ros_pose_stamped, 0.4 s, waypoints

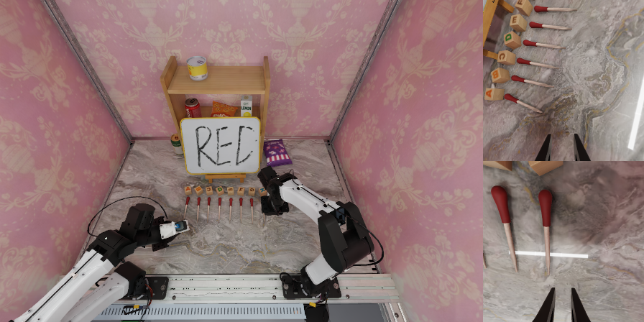R 257 -186 69, 9 2 -100, 3 -100 -1, 16. L 167 177 112, 42 -48 -77, -91 -27 -32, 22. Camera -122 -64 874, 63 0 -78, -1 -100 -1
right_pose: {position: {x: 0.2573, y: -0.1858, z: 0.0685}, orientation: {x: -0.999, y: -0.014, z: -0.045, w: 0.007}}
right_gripper: {position: 0.0160}
left_pose: {position: {x: 0.1671, y: 0.1772, z: 0.1118}, orientation: {x: 0.723, y: -0.603, z: 0.333, w: 0.054}}
left_gripper: {position: 0.0222}

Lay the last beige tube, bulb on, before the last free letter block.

right_pose: {position: {x: 0.2168, y: -0.2315, z: 0.0969}, orientation: {x: -0.994, y: -0.074, z: -0.074, w: 0.005}}
right_gripper: {position: 0.0150}
left_pose: {position: {x: 0.1670, y: 0.1772, z: 0.1117}, orientation: {x: 0.723, y: -0.603, z: 0.333, w: 0.054}}
left_gripper: {position: 0.0219}
